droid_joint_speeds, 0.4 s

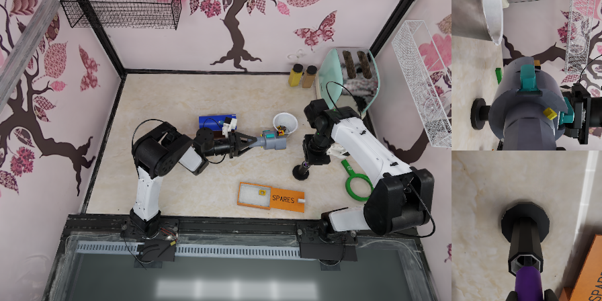R joints 16 82 63 -72 0 103, 225 -246 126, -1 -1 -100, -100 -2 1, 18. L joints -35 120 40 79 43 -87, 297 -51 115, 19 -98 -3, -5 -4 100, 34. Camera -130 20 875, 46 3 -89, 3 -100 -2

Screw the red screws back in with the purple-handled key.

[0.00, 0.01, -0.08, 0.09, 0.00, 0.00, 1.00, 0.00, 0.00, 0.00, 0.00, 0.00, 0.00, 1.00]
